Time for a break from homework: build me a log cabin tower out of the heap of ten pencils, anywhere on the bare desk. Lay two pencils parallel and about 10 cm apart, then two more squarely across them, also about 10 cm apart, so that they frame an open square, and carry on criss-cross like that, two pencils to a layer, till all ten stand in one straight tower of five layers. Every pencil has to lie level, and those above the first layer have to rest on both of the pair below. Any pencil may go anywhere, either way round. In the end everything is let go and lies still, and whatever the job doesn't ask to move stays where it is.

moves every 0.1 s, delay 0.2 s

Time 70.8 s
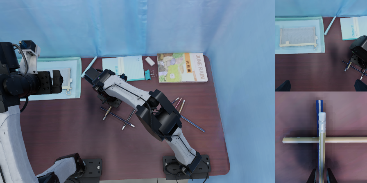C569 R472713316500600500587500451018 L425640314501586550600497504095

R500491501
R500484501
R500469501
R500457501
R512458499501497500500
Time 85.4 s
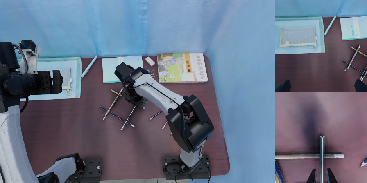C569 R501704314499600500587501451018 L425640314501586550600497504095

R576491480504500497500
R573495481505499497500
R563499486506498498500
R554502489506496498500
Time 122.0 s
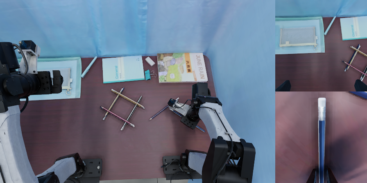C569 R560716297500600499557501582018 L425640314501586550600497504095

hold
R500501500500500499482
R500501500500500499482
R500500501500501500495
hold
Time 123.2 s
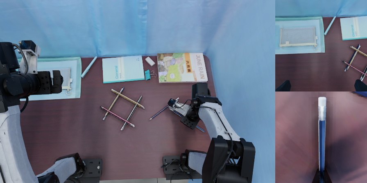C569 R560716297499600498558502582006 L425640314501586550600497504095

R500457501
R487456503501504500496
R475463501500509500496
R451474503498520500496
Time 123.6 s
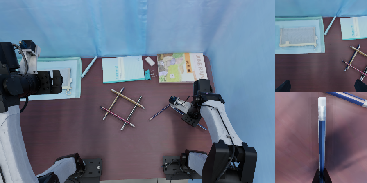C569 R560707299500600501558499581006 L425640314501586550600497504095

R438480506497530501496
R427483513499542501496
R426487517499551501496
R424490518500558500496
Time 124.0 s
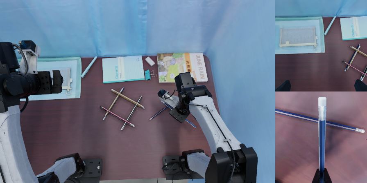C569 R541701302500600499569500572006 L425640314501586550600497504095

R423491520500561501496
R422492520501562501496
R423492520501562501496
R423494519501560501496
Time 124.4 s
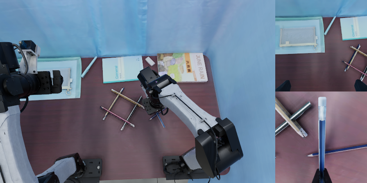C569 R514700307500600499595500531006 L425640314501586550600497504095

R424495518500557501496
R431497515499550500496
R438499513499544500496
R455503508498533499496
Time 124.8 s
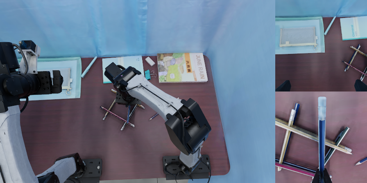C569 R486700314498600501598502481006 L425640314501586550600497504095

R469507504498525499496
R487510499498516498496
R496511497498510498496
R499506497499505499496
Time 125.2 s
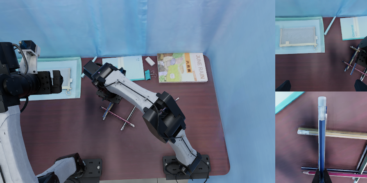C569 R472703317498600500589502455006 L425640314501586550600497504095

R499503498
R499503498
R500502497
R500502497
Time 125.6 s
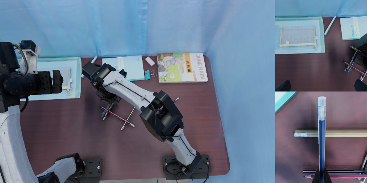C569 R472704317499600500587501451006 L425640314501586550600497504095

R500502497
R499502498
R499501498
R499501498
R500501498
R500501498
R500501498
R500501498
R500502498
R500501498
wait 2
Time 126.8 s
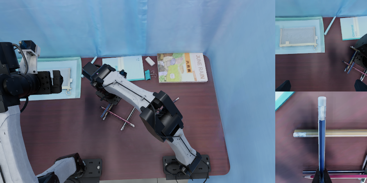C569 R472705316499600500587501451006 L425640314501586550600497504095

hold
R500504499
R500507499
R500509500
R499509501
R499510501
R499509501
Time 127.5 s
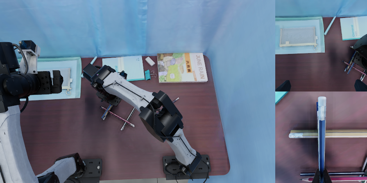C569 R472707316500600499587500451006 L425640314501586550600497504095

R499506501
R498503502
R499501501
R499501501
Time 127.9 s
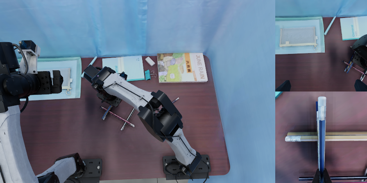C569 R472708316500600500587500451006 L425640314501586550600497504095

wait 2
R500501500500499500514
R500501500500499500514
R500501500500499500511
hold
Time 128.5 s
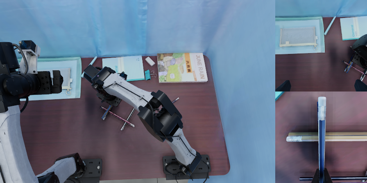C569 R472709316499600500587501451018 L425640314501586550600497504095

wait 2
R500493500
R500485500
R501472500
R502461501
R519464498501503500500
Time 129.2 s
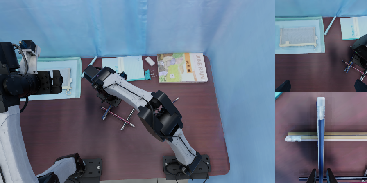C569 R472707316500600499587500451018 L425640314501586550600497504095

R539471493500506500500
R564478489500510500500
R576477493502515502500
R578480497504517504500
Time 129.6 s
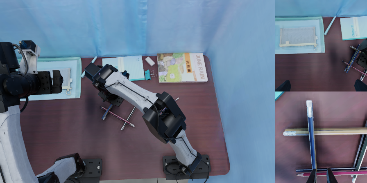C569 R481703313503600496585496448018 L425640314501586550600497504095

R574485498505518504500
R571492497505517504500
R571497496505516504500
R564503497505513503500
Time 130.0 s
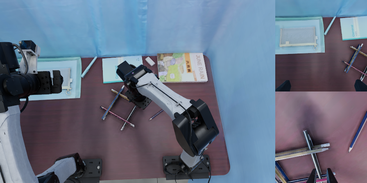C569 R512701310502600495571495429018 L425640314501586550600497504095

R556506499506510503500
R536513503506506503500
R522518505506503502500
R508516508506500502500
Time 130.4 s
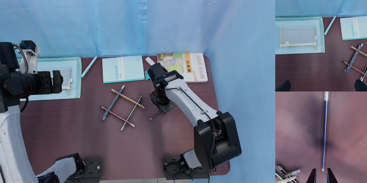C569 R531706308501600495560495420018 L425640314501586550600497504095

R502512510506499502500
R500505511506500502500
R501501509505500502500
R501499506503501501500
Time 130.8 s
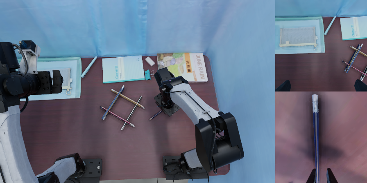C569 R531710308500600497561498421018 L425640314501586550600497504095

R501498504
R501497504
R501497503
R501497503
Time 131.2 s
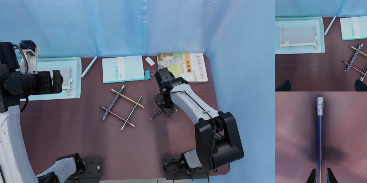C569 R531711309499600499561500421018 L425640314501586550600497504095

R501497503
R501497503
R501497503
R501497503
R501497503
R501497502
R500498502
R500498502
R499498502
R499498502
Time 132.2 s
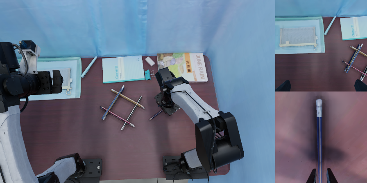C569 R532711310499600499560500420018 L425640314501586550600497504095

R499498502
R499498502
R499498502
R499498501
R499498501
R500498501
R500498501
R500498501
R499503501
R499507502
R500510501
R500513498
R501515496
R501516496
R501516496
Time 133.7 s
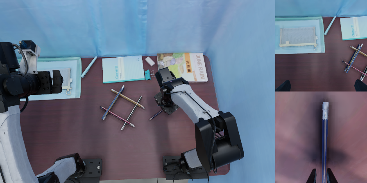C569 R531712311498600502560503420018 L425640314501586550600497504095

R501514496
R501511496
R501508496
R501507495
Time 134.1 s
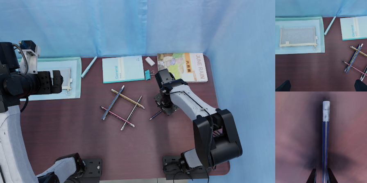C569 R531715311498600502560503420018 L425640314501586550600497504095

R502507494
R502507494
R502507494
R502507494
R502507493
R502507493
R502506494
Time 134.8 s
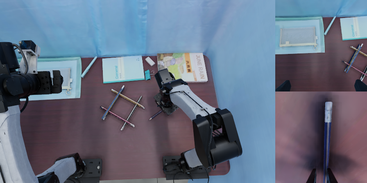C569 R531715311498600502560503420018 L425640314501586550600497504095

R501504496
R501504496
R501503496
R501503497
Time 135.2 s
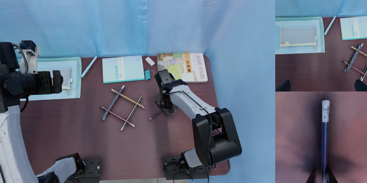C569 R531716311498600501560502420018 L425640314501586550600497504095

R501503497
R501503497
R501503497
R501503497
R501502497
R501502497
R501502498
R501502497
R501502498
R501502498
R501502498
R501502498499500500482
R501502498499500500482
R501502497499500500495
R501502497
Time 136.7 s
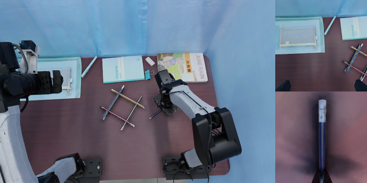C569 R531716311498600501560502420006 L425640314501586550600497504095

R501502497
R501502497
R501502497
R501502497
R501494497
R501487497
R495471496499497500496
R489456496499494500496
R466448498502487500496
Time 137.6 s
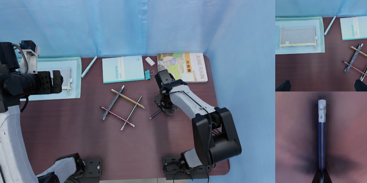C569 R532715310499600499560500420006 L425640314501586550600497504095

R446449494502481501496
R434463487500478500496
R433474485499479499496
R440488486498483498496
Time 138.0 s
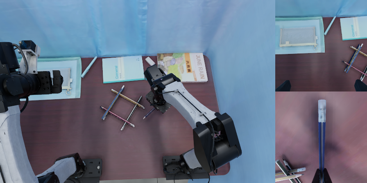C569 R516701309497600503575504434006 L425640314501586550600497504095

R445495489498486498496
R461502493499491498496
R471507496500495499496
R485509498
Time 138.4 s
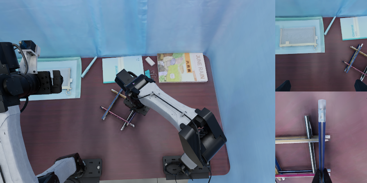C569 R497701304499600499587500450006 L425640314501586550600497504095

R491509502
R494504504
R496502502
R497500501
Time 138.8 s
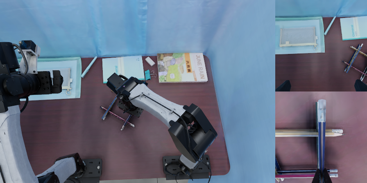C569 R495704304499600499587500451006 L425640314501586550600497504095

R498499501
R498499500
hold
hold
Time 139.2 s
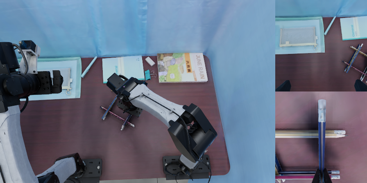C569 R494704304499600499587501451006 L425640314501586550600497504095

hold
hold
hold
hold
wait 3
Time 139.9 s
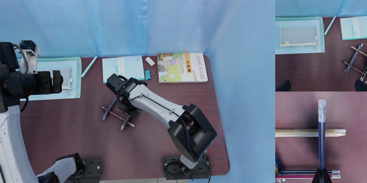C569 R494704304499600499587501451006 L425640314501586550600497504095

hold
R500503501
R500506501
R500508501
R501511500
R501512500
R501511500
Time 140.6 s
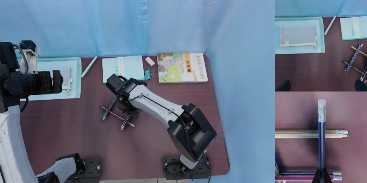C569 R494706304499600500587501451006 L425640314501586550600497504095

R501507500
R501504500
R501502500
R501502499
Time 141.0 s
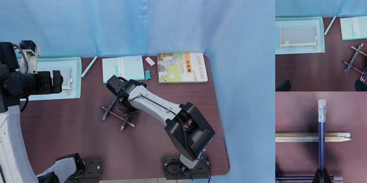C569 R493708305499600500587501451006 L425640314501586550600497504095

R502502499
R502502499
R502502499
R502502499
R502502499
R502502499
R501501499
hold
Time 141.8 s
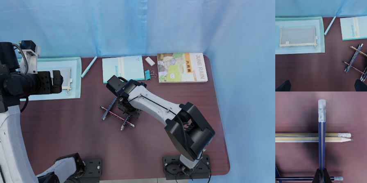C569 R494708304499600500587501451006 L425640314501586550600497504095

hold
hold
R501501500500500500536
R501501500500500500536
R501501500500500500524
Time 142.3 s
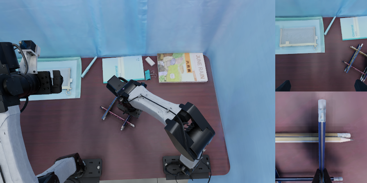C569 R494708304499600500587501451016 L425640314501586550600497504095

hold
hold
hold
R500490501
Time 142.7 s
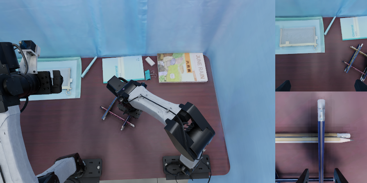C569 R494709304499600500587501451040 L425640314501586550600497504095

R500481500
R501463501500499500500
R501446502501497500500
R519444505501491501500
R538450504501484501500
R553465503499481499500
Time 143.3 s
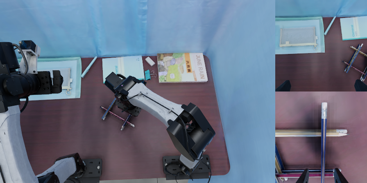C569 R493699306499600501588502453040 L425640314501586550600497504095

R554476503499479499500
R541486499498481498500
R529489497498484499500
R515490497499489500500
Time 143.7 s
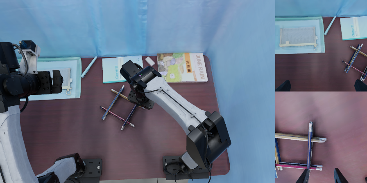C569 R509691309499600500594501465040 L425640314501586550600497504095

R507491496500493501500
R503491496501496501500
R503492496501497501500
R503491497
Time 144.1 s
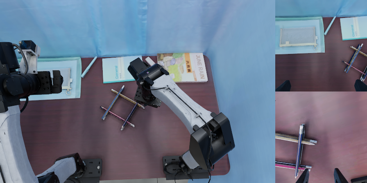C569 R512691309500600499596499473040 L425640314501586550600497504095

R502491497
R502491497
R502491497
R502491497
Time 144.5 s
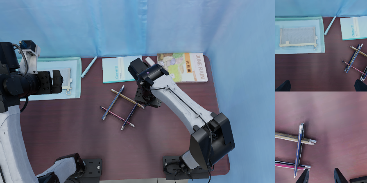C569 R512691309500600499597499474040 L425640314501586550600497504095

R502491497
R502491498
R502493498
R501496499
R501498499
hold
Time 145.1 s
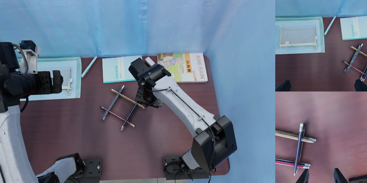C569 R513689308500600500597500475040 L425640314501586550600497504095

hold
hold
hold
hold
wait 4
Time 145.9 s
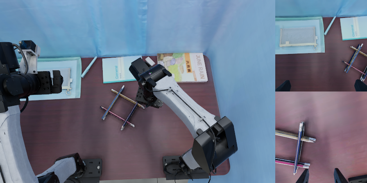C569 R513689308500600500597500475040 L425640314501586550600497504095

hold
hold
hold
hold
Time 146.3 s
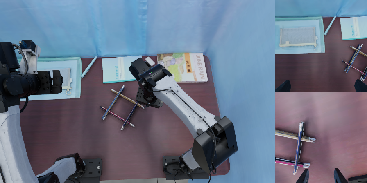C569 R513689308500600500597500475040 L425640314501586550600497504095

hold
hold
hold
hold
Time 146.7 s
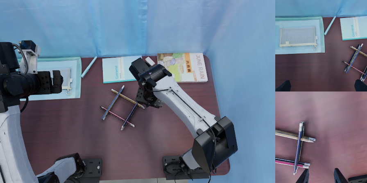C569 R513689308500600500597500475040 L425640314501586550600497504095

hold
hold
hold
hold
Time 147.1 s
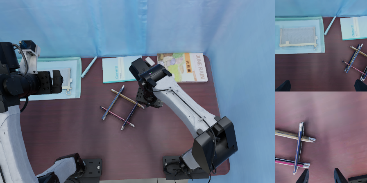C569 R513689308500600500597500475040 L425640314501586550600497504095

done
